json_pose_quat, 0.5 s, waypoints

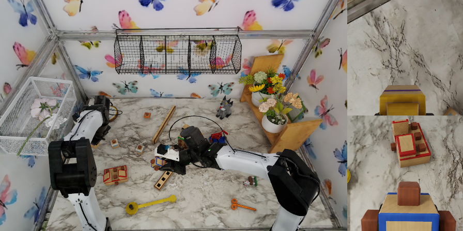R 256 105 126, 1 82 -57, 100 -1 0, 31. L 391 410 110, 15 44 -89, 89 -44 -7, 31. Camera -120 62 867, 65 0 -76, -1 -100 0
{"right": {"position": [0.256, 0.105, 0.126], "rotation": [0.326, -0.630, -0.624, -0.329], "gripper": 0.031}, "left": {"position": [0.391, 0.410, 0.110], "rotation": [0.155, -0.830, -0.504, -0.181], "gripper": 0.031}}

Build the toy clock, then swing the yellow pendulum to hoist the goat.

{"right": {"gripper": 0.015}, "left": {"position": [0.302, 0.300, 0.149], "rotation": [0.065, -0.958, -0.216, -0.177], "gripper": 0.015}}
